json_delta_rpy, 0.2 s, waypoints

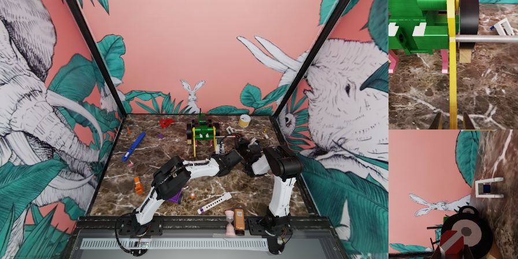R 469 -210 91, 96 25 -9, -9 0 -100, 18. L 360 -75 90, 84 5 -55, 5 -100 0, 19. Camera -118 71 880, 63 -2 -77, 0 -100 2

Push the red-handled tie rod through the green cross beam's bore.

{"right": {"position": {"x": 0.8, "y": -1.2, "z": -1.0}, "rotation": {"roll": -0.1, "pitch": 0.2, "yaw": -1.2}, "grip": 0.00}, "left": {"position": {"x": 0.1, "y": -0.1, "z": -0.6}, "rotation": {"roll": 0.3, "pitch": 0.2, "yaw": -0.1}, "grip": 0.20}}
